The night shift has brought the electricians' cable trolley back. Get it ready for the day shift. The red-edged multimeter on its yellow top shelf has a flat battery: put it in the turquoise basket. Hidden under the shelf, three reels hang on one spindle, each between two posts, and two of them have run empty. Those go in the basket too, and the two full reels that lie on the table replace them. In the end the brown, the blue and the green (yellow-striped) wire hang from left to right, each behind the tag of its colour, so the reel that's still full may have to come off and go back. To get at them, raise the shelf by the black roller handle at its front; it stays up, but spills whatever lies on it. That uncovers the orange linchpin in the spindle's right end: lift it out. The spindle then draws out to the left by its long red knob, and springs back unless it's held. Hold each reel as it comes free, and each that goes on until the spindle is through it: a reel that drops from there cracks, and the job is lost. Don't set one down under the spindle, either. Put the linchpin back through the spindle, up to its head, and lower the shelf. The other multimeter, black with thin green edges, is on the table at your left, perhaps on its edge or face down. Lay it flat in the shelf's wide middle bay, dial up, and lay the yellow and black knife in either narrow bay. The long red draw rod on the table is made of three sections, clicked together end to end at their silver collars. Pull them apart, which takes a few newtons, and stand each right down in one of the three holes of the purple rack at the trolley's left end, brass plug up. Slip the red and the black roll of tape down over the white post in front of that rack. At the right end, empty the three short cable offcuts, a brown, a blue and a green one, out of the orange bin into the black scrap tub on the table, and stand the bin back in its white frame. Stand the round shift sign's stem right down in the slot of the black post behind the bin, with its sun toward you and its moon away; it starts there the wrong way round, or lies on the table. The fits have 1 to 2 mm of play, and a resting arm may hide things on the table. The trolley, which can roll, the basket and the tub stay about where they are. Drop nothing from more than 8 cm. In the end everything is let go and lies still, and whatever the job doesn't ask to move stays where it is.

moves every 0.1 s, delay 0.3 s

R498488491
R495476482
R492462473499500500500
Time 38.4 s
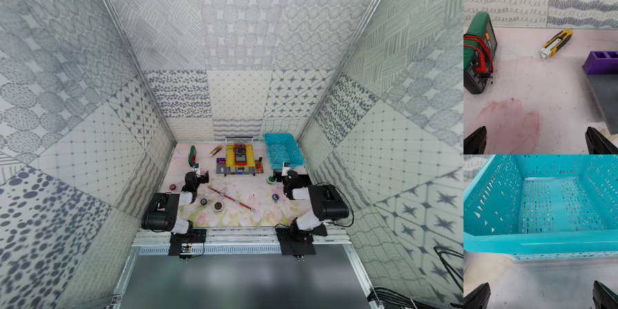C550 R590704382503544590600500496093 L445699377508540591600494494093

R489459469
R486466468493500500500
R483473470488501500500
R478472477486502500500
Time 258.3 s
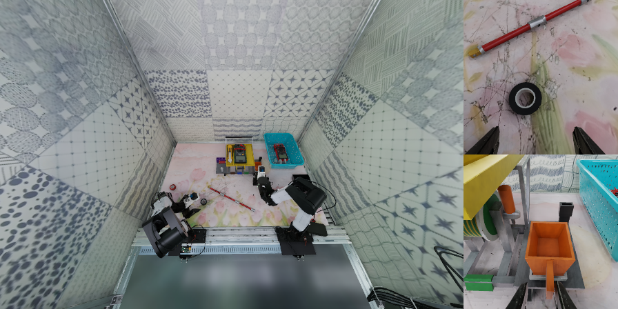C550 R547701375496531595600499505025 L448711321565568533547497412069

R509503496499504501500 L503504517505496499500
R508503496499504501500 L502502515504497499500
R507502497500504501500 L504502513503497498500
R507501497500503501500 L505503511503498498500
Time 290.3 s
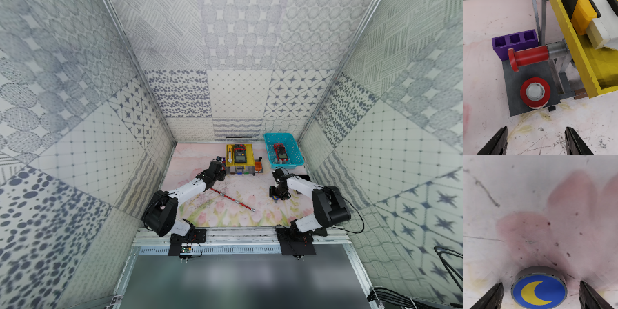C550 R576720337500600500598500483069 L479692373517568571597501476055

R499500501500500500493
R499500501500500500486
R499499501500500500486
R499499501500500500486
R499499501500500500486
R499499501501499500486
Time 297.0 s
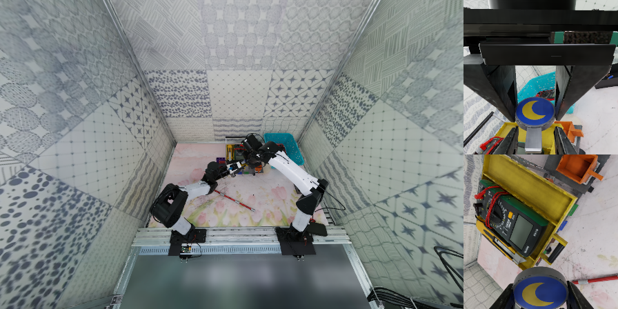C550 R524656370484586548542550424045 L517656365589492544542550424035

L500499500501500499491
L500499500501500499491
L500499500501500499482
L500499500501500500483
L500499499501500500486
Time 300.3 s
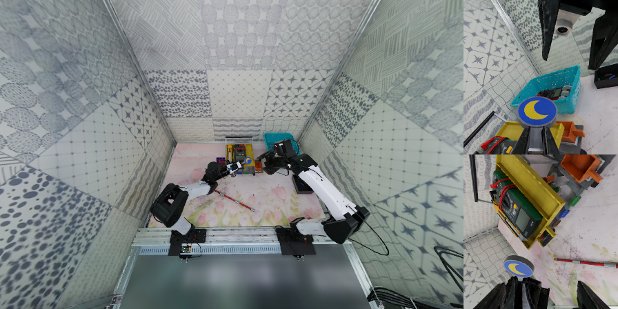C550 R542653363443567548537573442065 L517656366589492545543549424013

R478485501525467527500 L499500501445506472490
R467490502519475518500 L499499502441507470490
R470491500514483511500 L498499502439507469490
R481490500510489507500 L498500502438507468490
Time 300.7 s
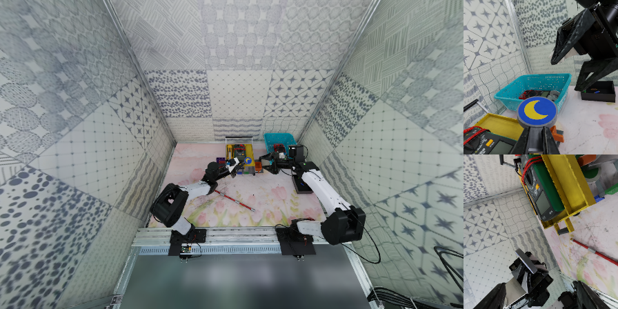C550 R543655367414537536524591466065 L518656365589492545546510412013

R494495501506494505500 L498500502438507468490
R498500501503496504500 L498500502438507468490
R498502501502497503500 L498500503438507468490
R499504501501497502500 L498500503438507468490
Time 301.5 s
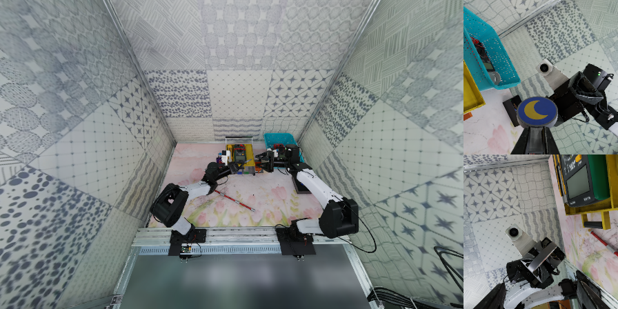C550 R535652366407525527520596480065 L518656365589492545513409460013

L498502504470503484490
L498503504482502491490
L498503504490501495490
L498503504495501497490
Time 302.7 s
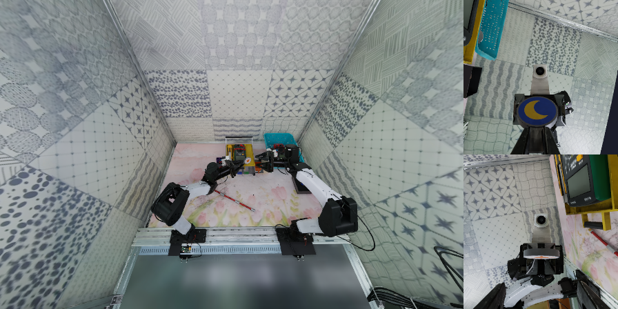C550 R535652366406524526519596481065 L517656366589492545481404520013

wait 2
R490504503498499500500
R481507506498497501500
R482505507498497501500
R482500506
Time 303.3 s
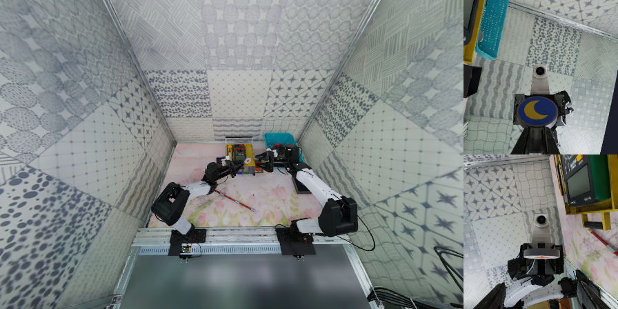C550 R535652366406524526519596481065 L517656366589491545480404520013

R484493506
R483490507504500501500
R483491507503500501500
R486491508503501501500
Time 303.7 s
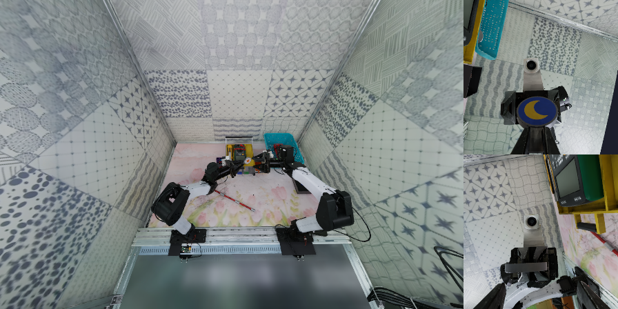C550 R530657367406525522520595477065 L517656366589491545480404520013

R487489508504501502500
R488487508504502502500
R488488509504502502500 L502500499
R488490509503502501500 L502500498
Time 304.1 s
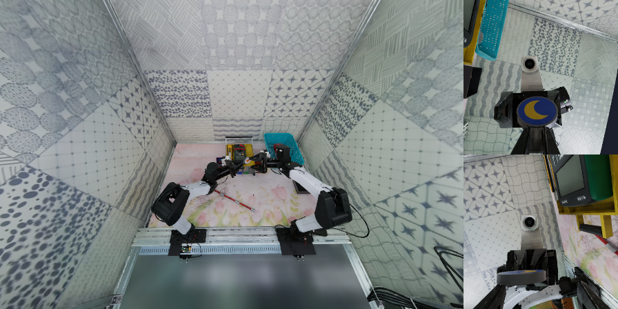C550 R527659368406526520521595477065 L517656366588491546480404520013

R489491509503502501500 L502499498
R491490508503502501500 L502500498
R493489508503502501500 L503499497
R495489508503502501500 L503499496
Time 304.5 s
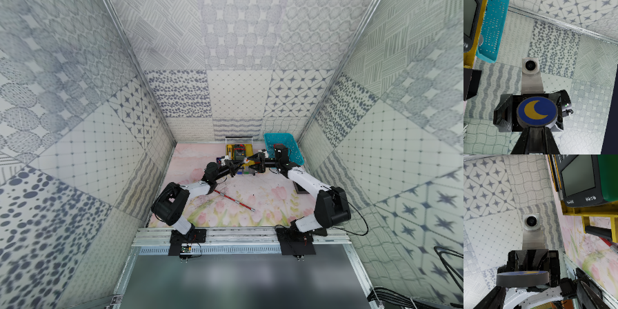C550 R524659368405525519520595478065 L516656367588491547480404520013

R495489508503503501500 L503499496
R495489508503503501500 L503499497
R495489508503503501500 L503499497
R497490508503503500500 L503499496
R499492508503503500500 L503499496
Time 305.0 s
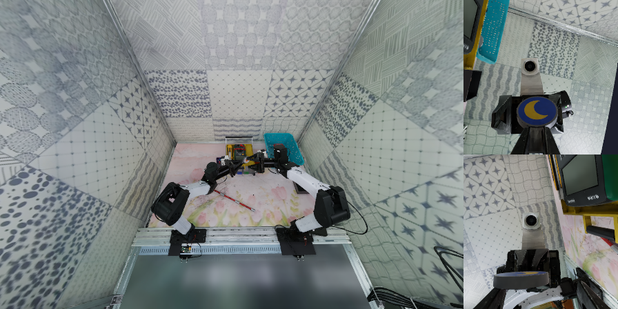C550 R523658368405524519520595478065 L516656367587491548480404520014

R501496505 L502499498
L496499506
R500500496 L493499509500495500490
R500500495 L494499509499495500490
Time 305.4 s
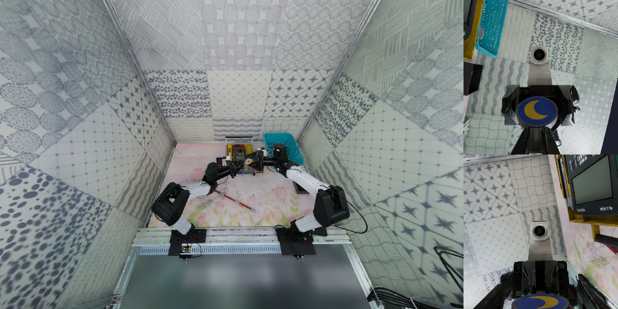C550 R522656371406524524520596480065 L518656364590492542482404520014

R500500495 L495499507499496500490
R500500496 L496499507499497500490
R500500496 L496499505
R500500496 L498499504
R500501497 L499499502
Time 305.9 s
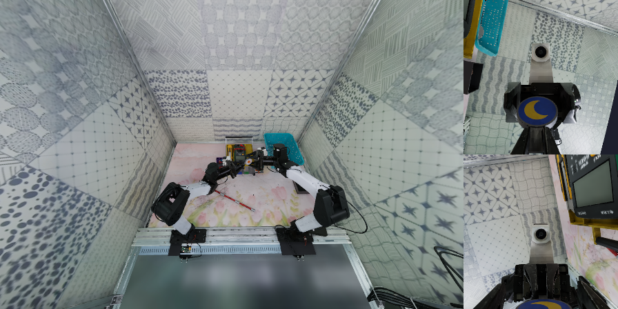C550 R522656371406524524519596480065 L518656365590492543481404520014

R500501498
R500501498 L500498500
R500502499 L500498500
R501501499 L500498499
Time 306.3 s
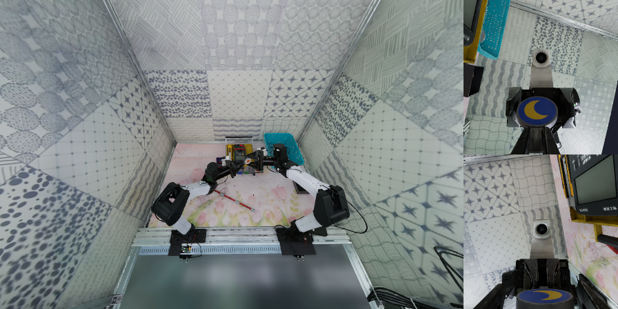C550 R522656370406523523519596480065 L517656366589492545482404520014

hold
hold
hold
R500500499500500500491
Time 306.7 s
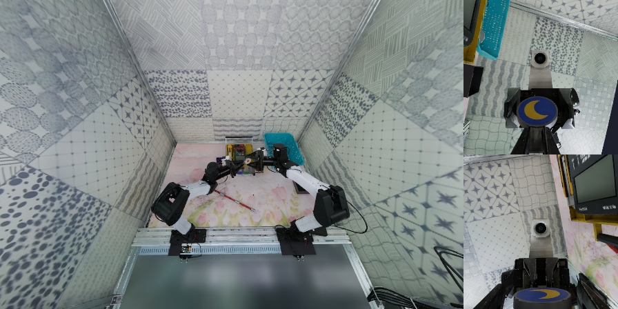C550 R522656370406524523519596480065 L517656366589492545482404520014

R500500499500500500491
R500500500500500500482
R500500500500500500482
R500500500500500500482
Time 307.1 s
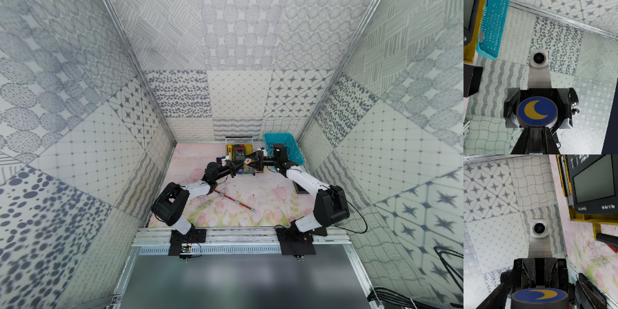C550 R522656370406524522519596480057 L517656366589492545481404520014

R500500500500500500482
R500500500500500500491
R500500500500500500491
R500500500500500500491
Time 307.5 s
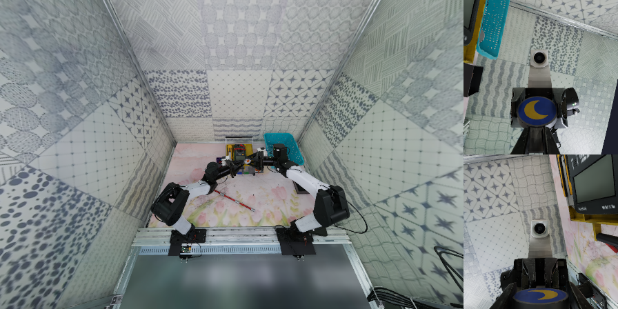C550 R522656370406524522519596480045 L517656366589492545481404520014

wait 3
L500500500501500499522
L500500500500500499522
L500500500501500500517
L501502500
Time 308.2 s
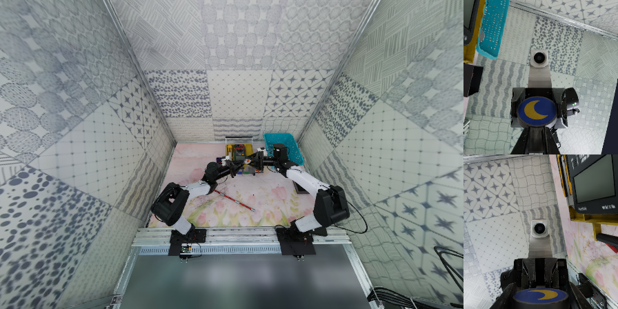C550 R522656370406524522519596480045 L517656366589492545481404520017

L501503500
L501503500
L493504497
L486504493
L478505489
L476503486
R509498502503501493490 L477502485
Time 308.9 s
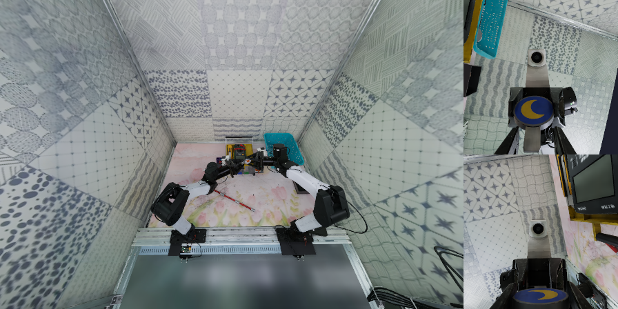C550 R522656370406524522519596480045 L516656365589492545481404520034

R517495504506502485490 L479503485
R529489507510503474490 L487504489
R538484509515504465490 L494503493
R544493509515504458490 L500502495
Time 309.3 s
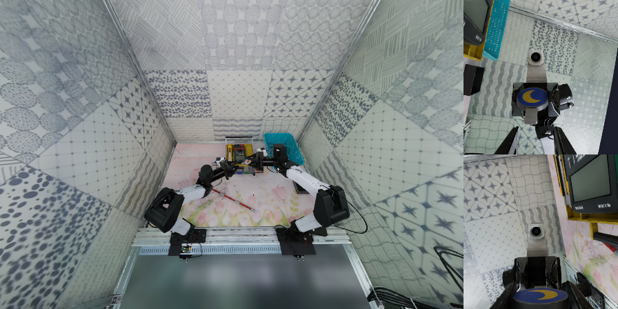C550 R523657370407528522524595480045 L507656362588491547480404519034

R546507507512505454490 L500503496
R545522511510505452490 L500503497
R544532517509506450490 L500503497
R542541527509506450490 L499503498
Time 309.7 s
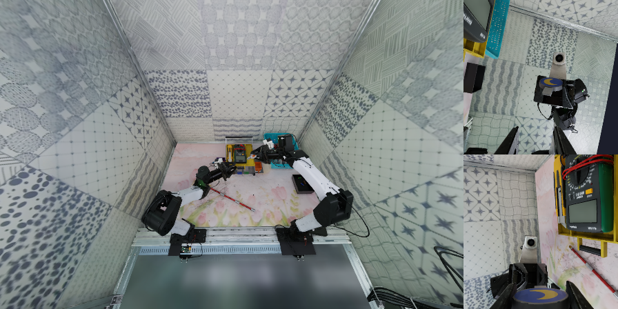C550 R533646374420549535552585499045 L506656361588491546480404518034

R541542534510506450490 L499502498
R537546546512506450490
R535548555515506451490
R532551564517507451490
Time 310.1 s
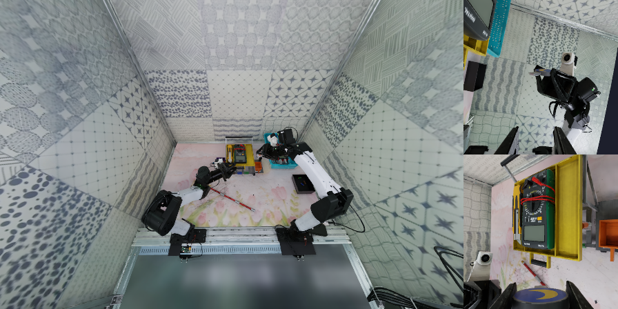C550 R544654381450574545584554504045 L506657360589491545481404519034

R531549571520507452490
R527546565518507458490
R523543556516506464490
R516534538513505476490
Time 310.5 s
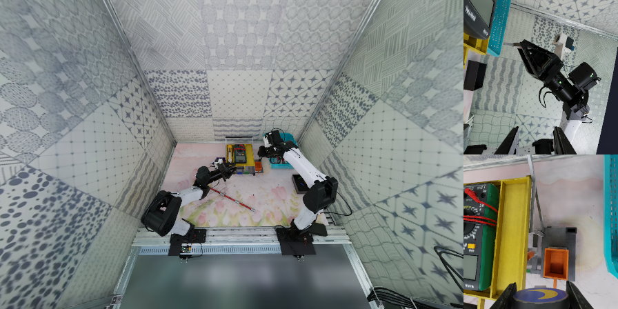C550 R550671396487582556599511507045 L506657360589491545481404519034

R508528525510505485490
R504516515508504492490
R502507512506504496490
R503504509504504497490
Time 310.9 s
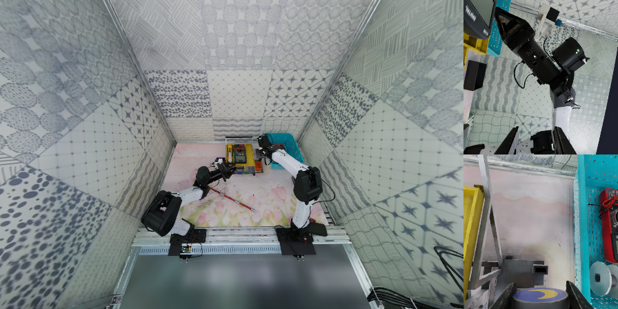C550 R555685407509577563598484506045 L506657360589491545481404519034

R503504508503504497490
R503505506502503497490
R503506505501503497490
R502506504500503498490
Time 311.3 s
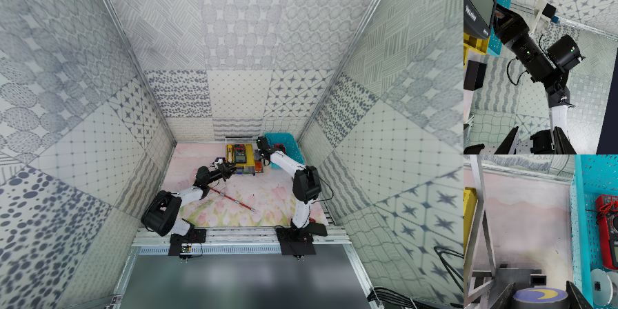C550 R555686409511574566598482504045 L506657360589491545481404519034

R501505502
hold
R499496501
R499495501
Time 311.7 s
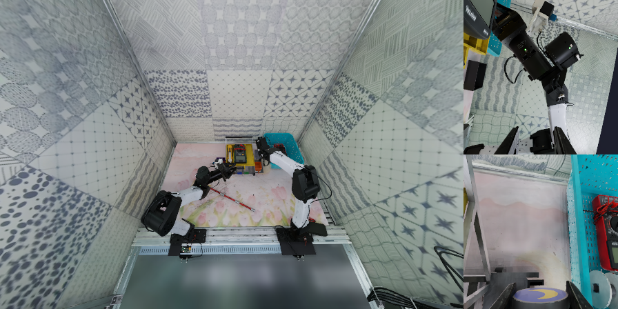C550 R556688410514574566598479502045 L506657360589491545481404519034

R499495502
R499496501
R500497501
hold
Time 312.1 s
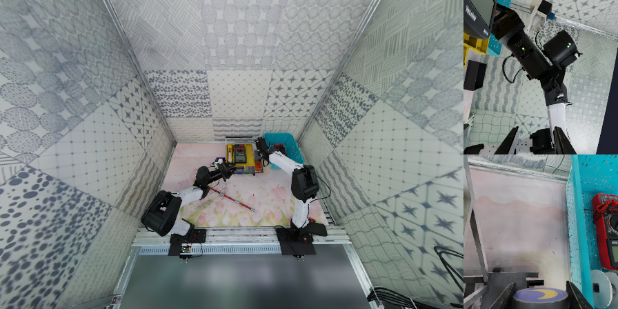C550 R556688410515573566598479502045 L506657360589491545481404519034

hold
R502500499
R503501498498500500490
R503501498
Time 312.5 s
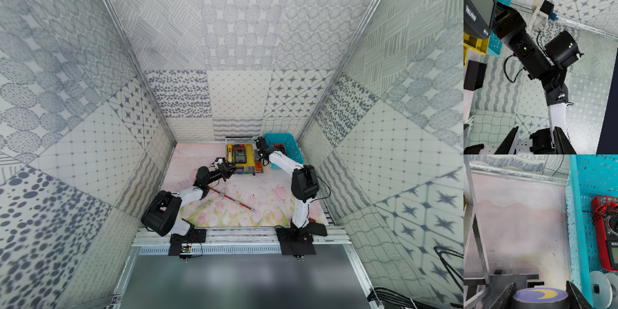C550 R556687410515573567598479501045 L506657360589491545481404519034

R503501498
R502504498
R502507498
R501510497
R499512497
R499512497
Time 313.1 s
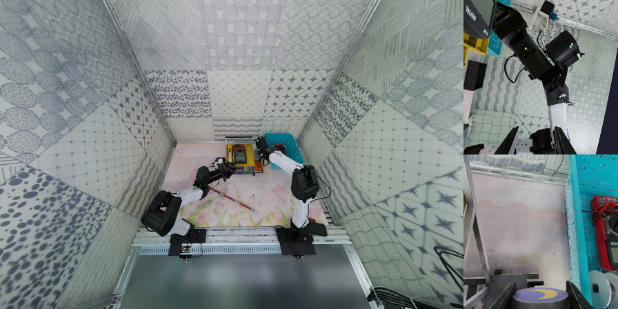C550 R556687410515573567598479501045 L506657360589491545481404519034

R500512497
R497513496498498500490
R494513496497498500490
R492512496497498501490
R490510497498497501490
R494509498498498502490
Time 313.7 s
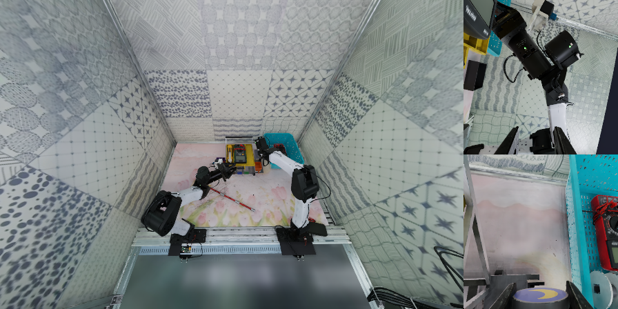C550 R555688410515573567598480501045 L506657360589491545481404519034

R498510498498499502490
R501511498497499506490
R503512498497499509490
R502512497497499508490
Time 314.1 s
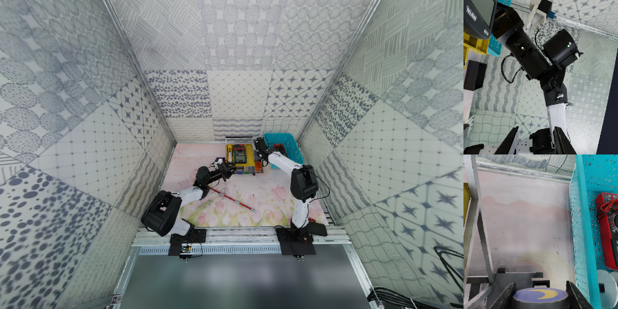C550 R554689410514574566598479502045 L506657360589491545481404519034

R499509496497498507490
R497505496498498504490
R499503496499498503490
R498503496499498503490
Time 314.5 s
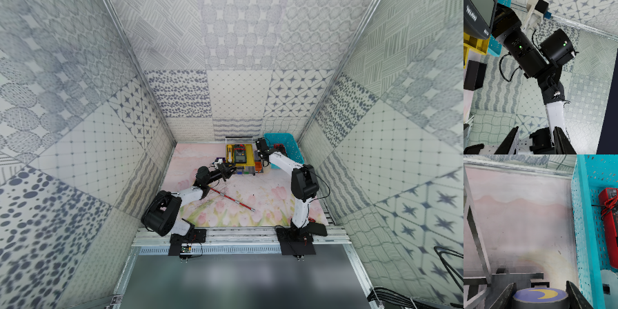C550 R555691410511575565599485501045 L506657360589491545481404519034

R499503496499498503490
R498500496
R499499496
R499499496
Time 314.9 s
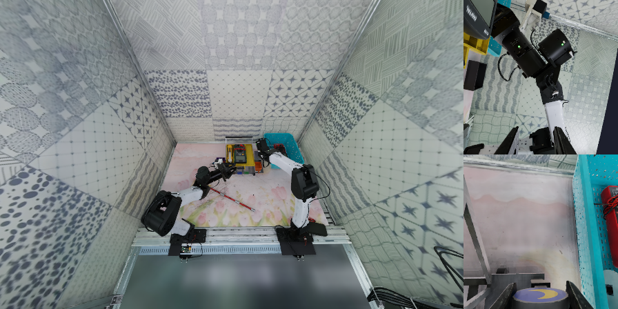C550 R555692410510575565599485501045 L506657360589491545481404519034

R499498497
R499498497
R499498497
R499499497
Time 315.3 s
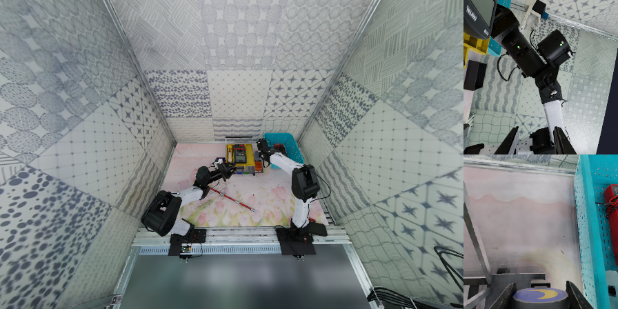C550 R555692410509575565599487502045 L506657360589491545481404519034

R499499497
R499499497
R499500497
R499501497
R499501497
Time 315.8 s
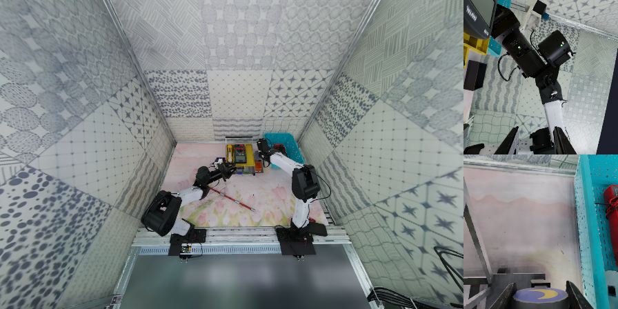C550 R555692410508575566599488502045 L506657360589491545481404519034

R500502497498500501490
R501503498498500503490
R503504498499500506490
R505505499500501509490
R507507499500501509490
R507508501500502509490
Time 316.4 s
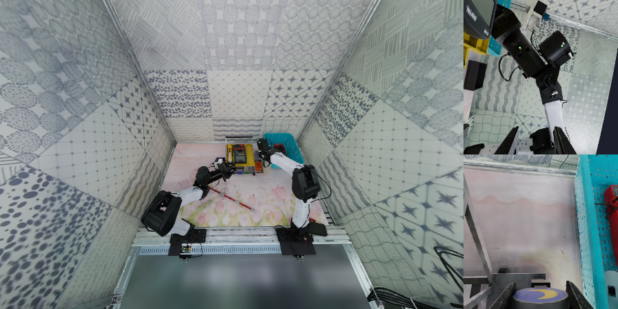C550 R555692410507575565599489502045 L506657360589491545481404519034

R506508502500502506490
R506508502500502503490
R505508502
R505508502
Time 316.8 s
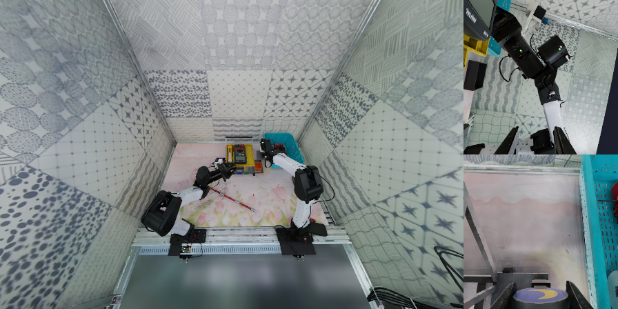C550 R556692409499575566600499503045 L506657360589491545481404519034

R505508502
R505508502
R505507502
R505506502
